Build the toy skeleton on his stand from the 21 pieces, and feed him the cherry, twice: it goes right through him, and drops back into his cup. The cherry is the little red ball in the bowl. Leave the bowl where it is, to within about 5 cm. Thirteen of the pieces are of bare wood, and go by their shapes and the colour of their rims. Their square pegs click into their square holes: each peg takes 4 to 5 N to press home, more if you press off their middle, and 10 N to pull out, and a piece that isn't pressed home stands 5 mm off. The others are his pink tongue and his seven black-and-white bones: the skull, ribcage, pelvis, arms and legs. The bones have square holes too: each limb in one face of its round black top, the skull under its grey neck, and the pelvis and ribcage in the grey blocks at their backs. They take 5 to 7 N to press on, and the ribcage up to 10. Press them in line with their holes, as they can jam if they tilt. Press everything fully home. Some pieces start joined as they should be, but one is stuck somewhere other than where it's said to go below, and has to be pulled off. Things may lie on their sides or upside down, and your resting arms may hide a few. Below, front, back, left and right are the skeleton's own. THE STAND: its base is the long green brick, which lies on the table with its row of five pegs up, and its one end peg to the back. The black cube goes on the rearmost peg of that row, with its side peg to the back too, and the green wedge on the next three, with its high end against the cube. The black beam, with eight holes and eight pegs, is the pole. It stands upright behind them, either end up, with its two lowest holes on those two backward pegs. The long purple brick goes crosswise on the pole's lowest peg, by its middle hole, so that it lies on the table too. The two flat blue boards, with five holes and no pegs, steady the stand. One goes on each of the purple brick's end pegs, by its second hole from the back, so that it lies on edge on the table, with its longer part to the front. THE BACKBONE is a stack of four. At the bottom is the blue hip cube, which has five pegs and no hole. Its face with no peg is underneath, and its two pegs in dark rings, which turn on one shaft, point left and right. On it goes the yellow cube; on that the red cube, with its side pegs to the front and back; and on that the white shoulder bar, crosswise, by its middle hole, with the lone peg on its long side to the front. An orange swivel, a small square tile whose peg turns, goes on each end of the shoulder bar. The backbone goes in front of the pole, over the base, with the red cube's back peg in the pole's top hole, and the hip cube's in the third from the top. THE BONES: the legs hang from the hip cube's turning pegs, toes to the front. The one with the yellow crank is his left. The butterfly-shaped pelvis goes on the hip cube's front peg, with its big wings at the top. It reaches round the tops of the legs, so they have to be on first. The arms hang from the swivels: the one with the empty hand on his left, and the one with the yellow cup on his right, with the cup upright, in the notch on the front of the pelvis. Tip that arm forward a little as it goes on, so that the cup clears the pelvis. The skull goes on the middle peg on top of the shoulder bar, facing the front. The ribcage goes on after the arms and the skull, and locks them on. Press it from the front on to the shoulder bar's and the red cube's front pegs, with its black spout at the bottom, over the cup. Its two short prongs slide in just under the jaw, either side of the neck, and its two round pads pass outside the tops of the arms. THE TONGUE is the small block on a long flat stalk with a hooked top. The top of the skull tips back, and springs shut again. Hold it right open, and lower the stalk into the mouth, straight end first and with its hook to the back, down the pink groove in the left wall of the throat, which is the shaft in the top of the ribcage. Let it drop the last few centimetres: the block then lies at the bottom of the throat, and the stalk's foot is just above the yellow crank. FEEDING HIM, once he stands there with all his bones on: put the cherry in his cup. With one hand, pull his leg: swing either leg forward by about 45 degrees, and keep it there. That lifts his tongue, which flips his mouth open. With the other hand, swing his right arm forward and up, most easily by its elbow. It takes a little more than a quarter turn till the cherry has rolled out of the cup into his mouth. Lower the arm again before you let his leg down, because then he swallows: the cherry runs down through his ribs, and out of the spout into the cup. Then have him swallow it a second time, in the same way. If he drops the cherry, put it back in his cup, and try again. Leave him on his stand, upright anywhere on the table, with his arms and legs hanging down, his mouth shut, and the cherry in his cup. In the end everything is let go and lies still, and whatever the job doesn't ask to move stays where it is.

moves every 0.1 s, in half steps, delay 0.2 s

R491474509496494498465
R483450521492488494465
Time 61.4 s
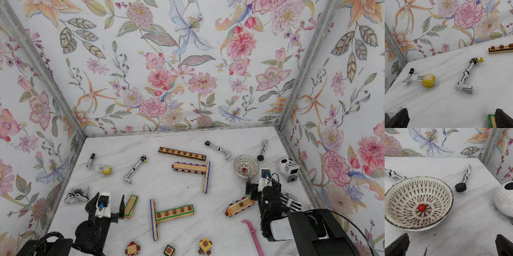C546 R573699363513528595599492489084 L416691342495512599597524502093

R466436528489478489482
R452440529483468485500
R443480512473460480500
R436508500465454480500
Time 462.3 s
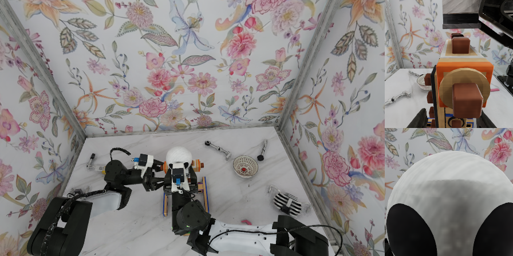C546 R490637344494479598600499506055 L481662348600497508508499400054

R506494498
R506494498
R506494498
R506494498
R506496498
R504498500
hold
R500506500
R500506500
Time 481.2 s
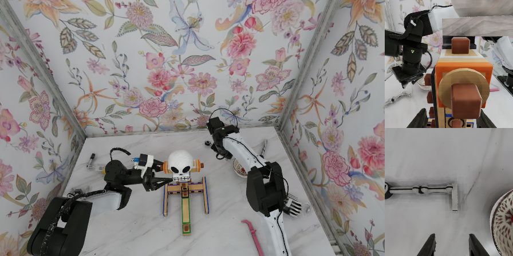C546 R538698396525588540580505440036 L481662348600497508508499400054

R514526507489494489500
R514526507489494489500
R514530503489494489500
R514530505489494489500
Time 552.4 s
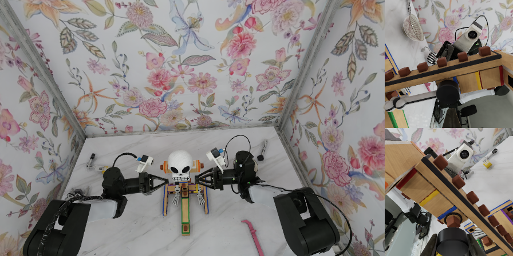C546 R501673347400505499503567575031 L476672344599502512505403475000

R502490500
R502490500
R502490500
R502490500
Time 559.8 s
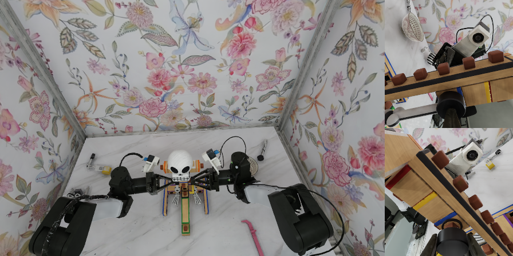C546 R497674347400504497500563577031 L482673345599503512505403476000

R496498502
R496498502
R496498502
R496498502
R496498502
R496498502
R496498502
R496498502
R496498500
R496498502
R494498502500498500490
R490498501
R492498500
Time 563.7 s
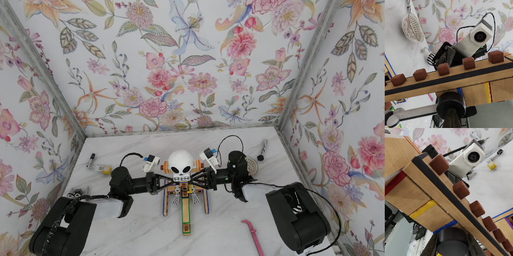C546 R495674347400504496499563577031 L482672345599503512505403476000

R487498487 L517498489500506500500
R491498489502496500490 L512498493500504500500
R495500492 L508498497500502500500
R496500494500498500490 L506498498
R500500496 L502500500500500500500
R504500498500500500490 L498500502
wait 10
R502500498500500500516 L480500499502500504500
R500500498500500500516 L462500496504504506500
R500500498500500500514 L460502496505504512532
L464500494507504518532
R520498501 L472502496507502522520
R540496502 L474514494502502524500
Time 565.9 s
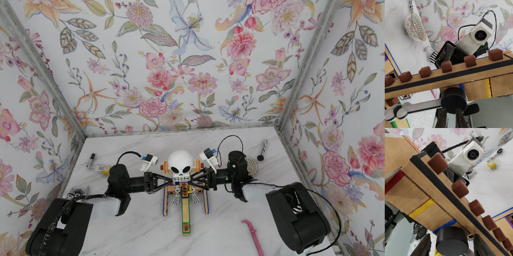C546 R495674347400504496500564577046 L479672346599507511510404472031

R558494502 L466534498494496530500
R570490502 L460546500488492533500
R548488497 L450552501485488541500
R527490492506496502500 L442554500487486547500
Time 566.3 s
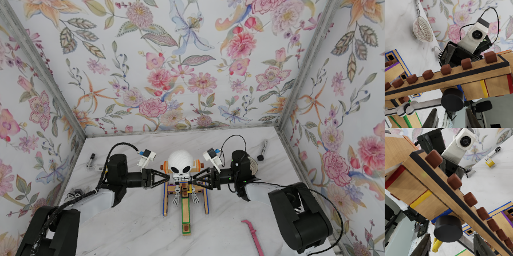C546 R502674349400505497501565576046 L475673349597521512524408468031

R511494489504496502500 L430562496486488557500
R507494490 L422570491484490563500
R506494492 L415578485482494567500
R506492496 L411588480480496569500
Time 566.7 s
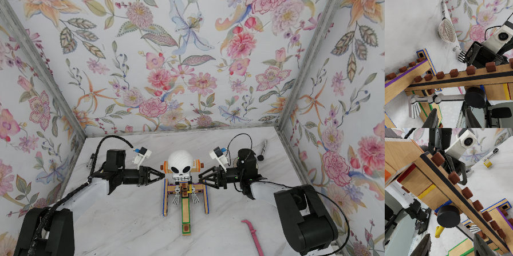C546 R504674348400504496500565576046 L468676353589541519545416469031

R506492496 L406594472478500571500
R506492496 L404588470478504571500
R506492496 L398576470480508569500
R506492496 L394570469480510569500
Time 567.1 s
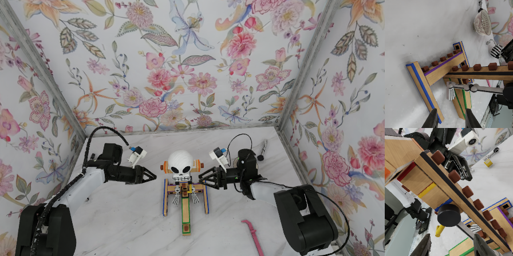C546 R504674348400504496500565576046 L456685355571568519570434472031

R506492496 L390564465480514567500
R506492496 L390560463480516567500
R504492496 L388554463480518567500
R502492498 L386548461478520567500
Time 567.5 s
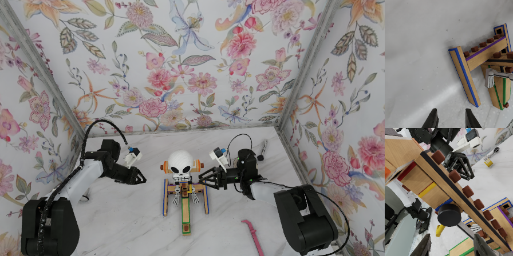C546 R504674348400504496499565576046 L442692355547587514585459467031

R502494500 L384542463478522565500
R502496500 L382536463476524565500
R502496500 L384530461474526565500
R502496500 L384524463472528562500
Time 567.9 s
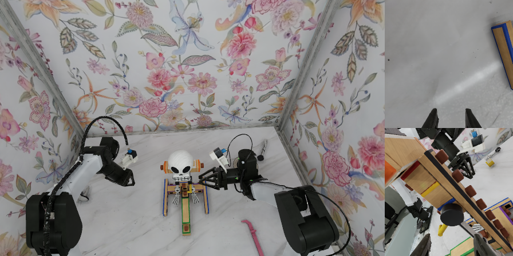C546 R504674347400504495499565576046 L428697356519598508590486458031

R502496502 L386518461470528562500
R502494502 L386514461468530560500
R502496502 L388508459466532560500
R502496502 L392504461464534558500
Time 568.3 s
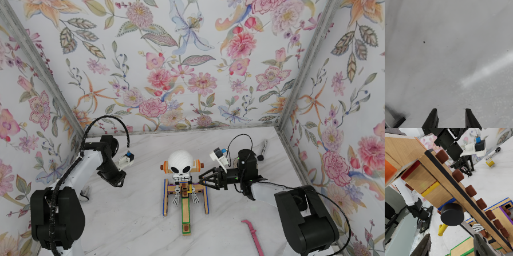C546 R504674347400504495499565576046 L414698356492600502583508445031

R502496502 L396500461460534556500
R502496502 L400496462459536554500
R502496502 L406492462455536551500
R502496502 L410490460451538549500
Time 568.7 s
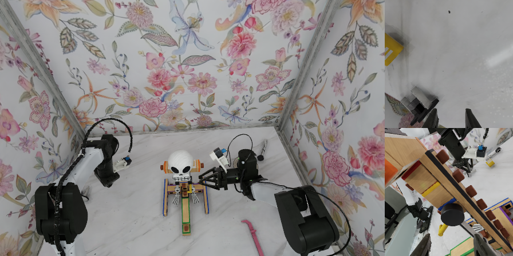C546 R504674347400504495499565576046 L401698357467594498567522429031

L416488463449538545500
L420488461445540541500
L426488461442540536500
L432488462440540534500
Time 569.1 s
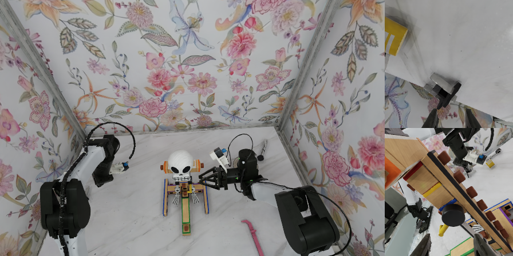C546 R504673347400504495499564577046 L391697357448585493547522414031

L442492460436540528500
L448494459432540524500
L456498459433538518500
L461500457435534512500
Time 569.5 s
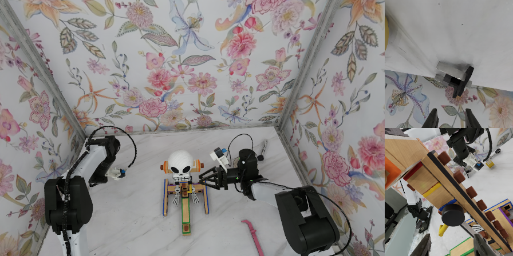C546 R504673347400504495499564577046 L385696358436576489525507403031

L469500456441526508500
L473500456449520507500
L477498458460512505500
L479498459468506506500
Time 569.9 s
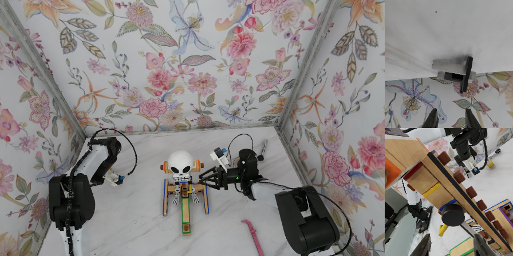C546 R504673347400504495499564577046 L383697358432572485510489401031

L481496459474502506500
L480498461476500506500
L480498461478498507500
L480498461477498509500
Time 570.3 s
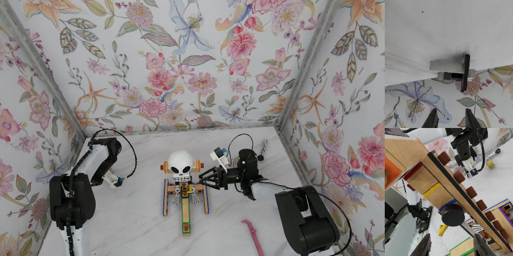C546 R504673347400504495499564577046 L382697358432572485506484401031

L480498461479498509500
L482498461479498509500
L482498461480496507500
L483498459480496507500
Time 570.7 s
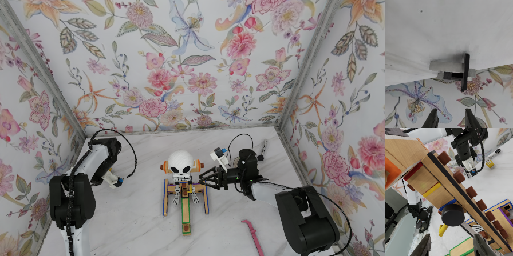C546 R504673347400504495499564577046 L382697358432572485505484401031

L482498461480496507500
L482498461480496507500
L482498461480498507500
L500500500500500500500
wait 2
L495502484492498501500
L494504476488498501500
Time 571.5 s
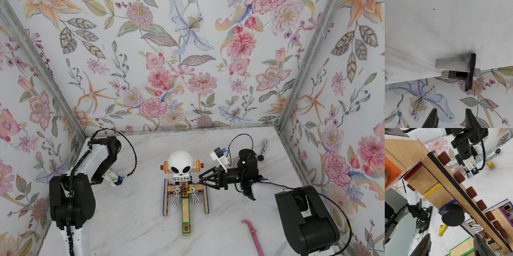C546 R504673347400504495499564577046 L382696360432572489505489401031

L497502482492498501500
L500500494496500500500
L502500500500500500500
hold
L499502492
L499502488494500502500
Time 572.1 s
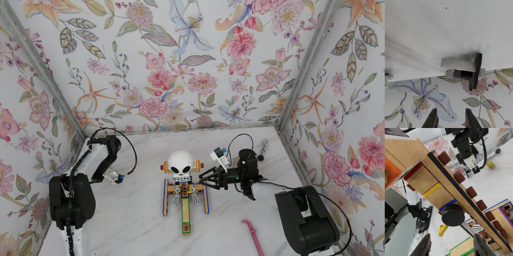C546 R504673347400504495499564577046 L382696362432573491505492400031

L499502486492500501500
L499502484492498501500
L499500484492498501500
L499502482492498501500
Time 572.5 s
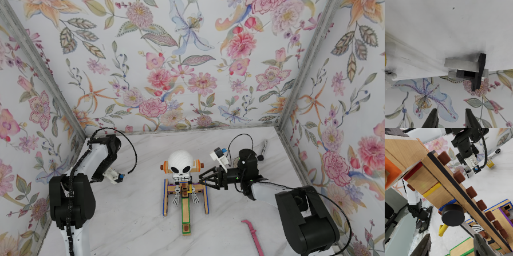C546 R504673347400504495499564577046 L382696363432573491504492400031

L499502482490500501500
L499504480490500501500
L499504480490498501500
L499504480490498501500
L499504480490498501500
L499504480490498501500
L499504480490498501500
L498504476488498501500
R498500502 L494504470486498503500
L494504470486498503500
L496504470486498503500
L496504470486498503500
L496504470486498503500
L494504470486498503500
L496504470486498503500
L496504472486498503500
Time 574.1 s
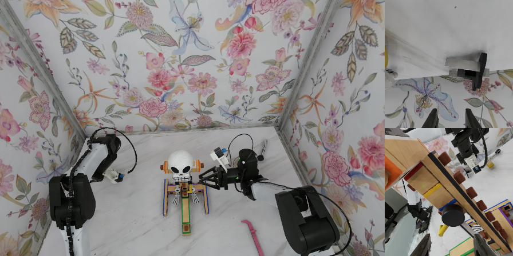C546 R504673347400503495499563577046 L382696362432573491504492400031

L496504474488498503500
L496504476488498503500
L495504478490498503500
L495504478490498503500
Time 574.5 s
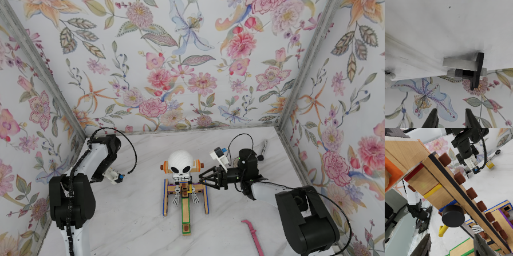C546 R504673348400503495499563577046 L382696362432573491504491400031

L495506478490498503500
L495504478490498503500
L495506478490498503500
L495504478490498503500
L495504478490498503500
L492506471486498503500
L490506463482496505500
L489506457480496505500
L487506455478496507500
L487506459480496507500
L487506459480496507500
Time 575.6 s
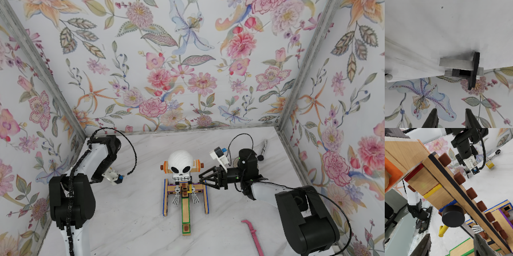C546 R504673348400503495499563577046 L382696360433573488504488401031

L487506457480496507500
L487508459480496507500
L483506457479496509500
L481504457479496509500
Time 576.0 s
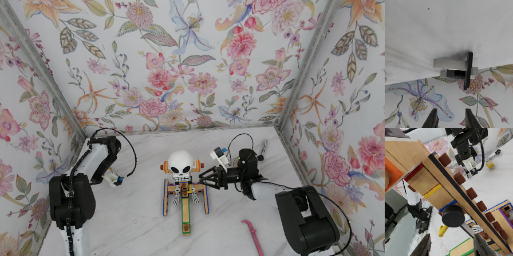C546 R504673348400503495499563577046 L382696358432572486504484401031

L483504459479496509500
L482502463481496509500
L484502467484496507500
L484504469486496507500
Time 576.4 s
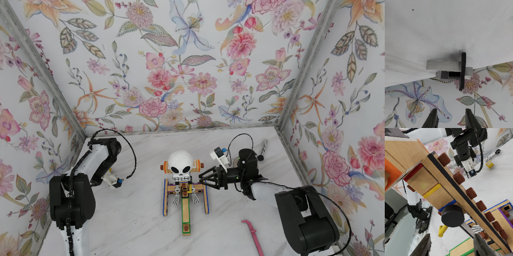C546 R504673348400503496499564577046 L382696357432571483505481402031

L486504471486496507500
L486504471486496507500
L486504471486496507500
L486504471486496505500
L486506473486496505500
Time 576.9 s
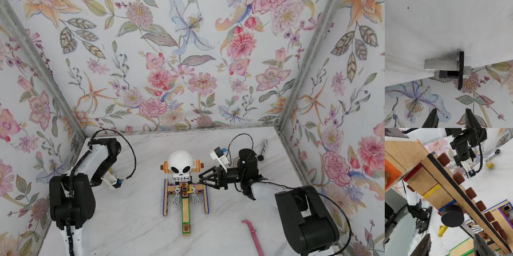C546 R504673348400503496499564577046 L382696356431571483505481402031

L488506475488496505500
L489506479490498505500
L491504479490498503500
L491504481490498503500
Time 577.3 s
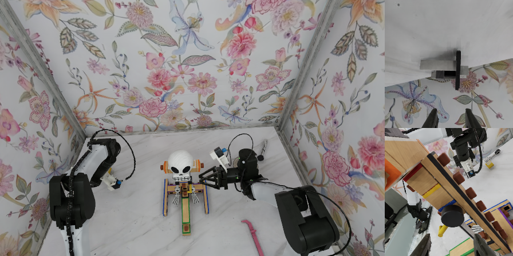C546 R504673348400503496499564577046 L381696355431570481506479402031

L491502481492498503500
L493502482492498503500
L491502481492498503500
L491502483492498503500
L491502483492498503500
L491502483492498503500
L491502483492498503500
L493502484492498503500
L493502484492498503500
L497504488494500502500
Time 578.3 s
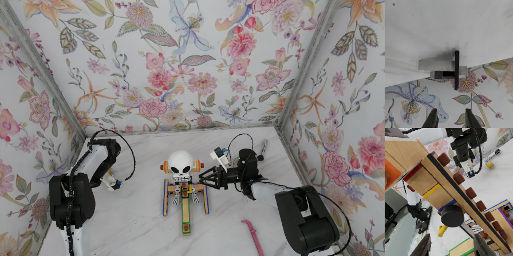C546 R504673348400503496499564577046 L381696354431569480506478403031

L497504490
L497502492
L496500496
L498498498
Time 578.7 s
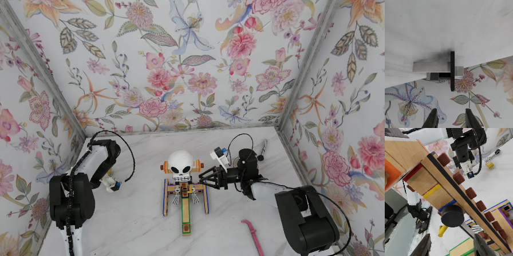C546 R504673348400503496499564577046 L380696353430568478507476403031

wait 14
L484514495500496500500
L475524490
L472526492500494500500
L474526498
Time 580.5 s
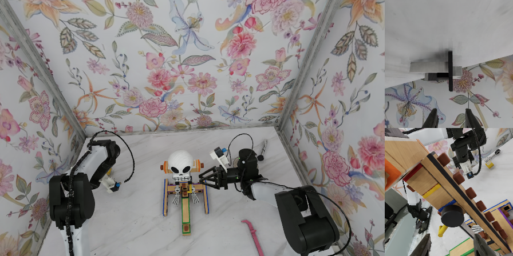C546 R504673348400503496499564577046 L379697351430568476508474404031

L480522507
L484524507
L486520507
L487516511506502500500
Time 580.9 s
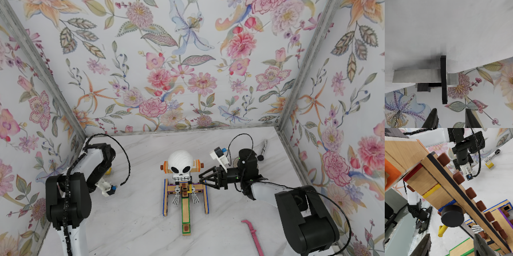C546 R504673348400503496499564577046 L375701349431567473510472404031

L487514509506502500500
L487512509506502500500
L488514507506502500500
L489510509506502500500
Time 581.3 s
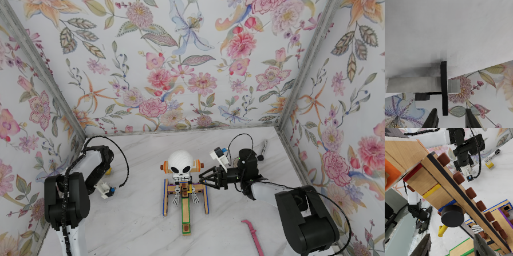C546 R504673348400503496499564577046 L373703348431567473510472405031

L493504512508502500500
L497500514508502500500
L499498512508502500500
L499498512506502500500
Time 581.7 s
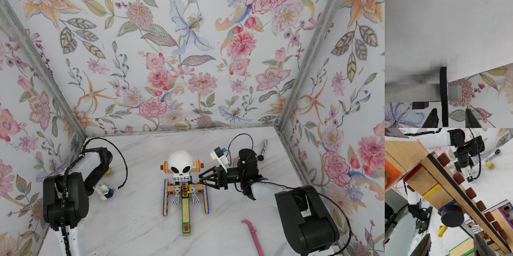C546 R504673348400503496499564577046 L372705348431568473510472404031

L499496510506502500500
L499496510506500500500
L499496510506500502500
L499496510508500502500
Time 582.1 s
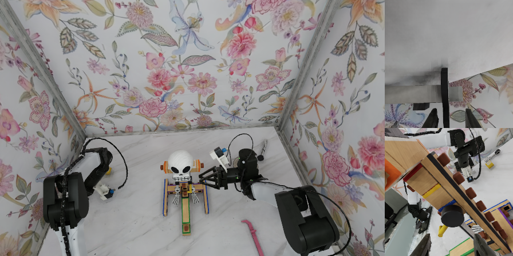C546 R504673348400503496499564577046 L372705348431568474510472404031

L499496510506500500500
L499496510506500500500
L499496510506500500500
L499496510506500500500
L499496510506500500500
L499496510506500500500
L499496510506500500500
L499496510506500500500
L499496510506500500500
L500496508
L500496506
L500496506
L500496504
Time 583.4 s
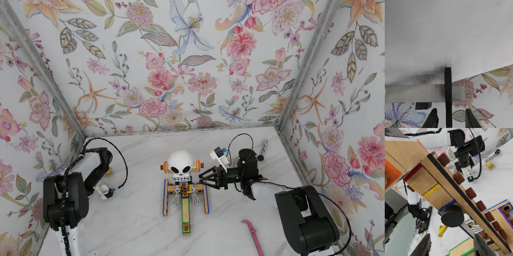C546 R504673348400503496499564577046 L371705349431568474510473404031

L500494504
L500494504
L500494504
L500494504
L502496504
L500494504
L500494504
L500496504
L500496504
L500494504502500500469
L500494504502500500469
L502496504502500500489
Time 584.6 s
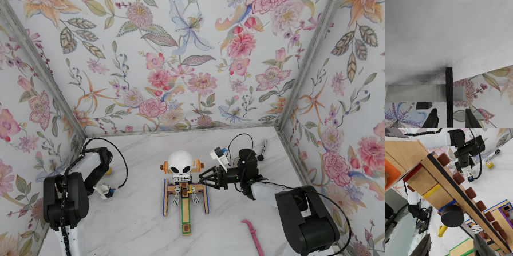C546 R504673348400503496499564577046 L371705349431568475510474404011

L502496502
L502496502
L502496502
L502496502
L502496502
L502496502
L502496502
L502496502
L502496502
L500496502
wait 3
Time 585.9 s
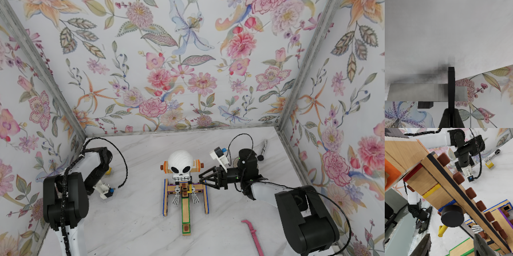C546 R504673348400503496499564577046 L371705349431568475510474404005

hold
R502502504486500497500 L500468500
R501502510470502496500 L500438500
R501504512460502496500 L511418509512498499496
R501508514454504495500 L523408511520494497496
R501508510458504495500 L526424508520494495496
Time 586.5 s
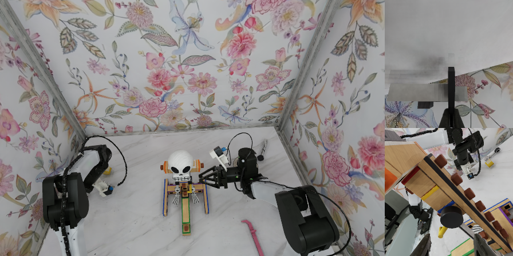C546 R504673349400504496500569572046 L371699352431568477510477403005

R503508514454504495500 L539444518527488492496
R503506518452506495500 L555466525533484488496
R502508524446508495500 L566478536541480485496
R502510526444508495500 L572486541545476483496
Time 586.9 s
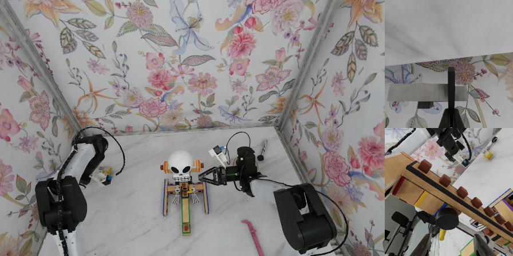C546 R504674350400506496502582557046 L374687355432572484514492401005

R502512530444510495500 L573488543545474479496
R502512532444512495500 L573490545548472477496
R502514534444514495500 L577496545546470475496
R500514538444514495500 L581502545546470473496
